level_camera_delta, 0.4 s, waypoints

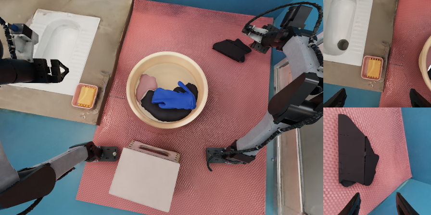R 436 596 475, -2 78 62, 42 -56 72, 54. L -362 420 226, 0 87 49, 100 1 -2, 93. Camera 746, -1 97 23, 100 1 0

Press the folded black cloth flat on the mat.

R500503500499500500501 L500500500
